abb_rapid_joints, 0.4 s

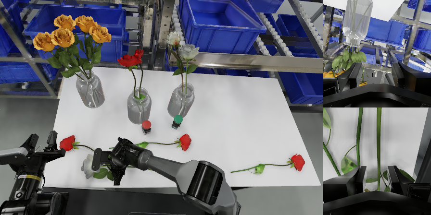R joints 67 119 -81 7 50 -30, 151 95 43, 0 14 -99, -100 -4 0, 34. L joints 4 11 -9 7 17 -19, 189 325 210, 96 13 -24, -18 96 -22, 48. Camera -2 15 845, 48 -9 -88, 5 -99 13
T_ROB_R: MoveAbsJ [67.0,118.8,-81.1,6.9,50.2,-29.8], vmax, fine, tool0;
T_ROB_R: g_MoveTo 33.5;
T_ROB_L: MoveAbsJ [3.6,11.4,-8.7,6.5,17.4,-19.5], vmax, fine, tool0;
T_ROB_L: g_MoveTo 47.7;

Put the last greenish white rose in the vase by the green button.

T_ROB_R: MoveAbsJ [67.3,120.0,-79.9,7.0,47.3,-30.2], vmax, fine, tool0;
T_ROB_R: g_MoveTo 29.8;
T_ROB_L: g_MoveTo 48.3;
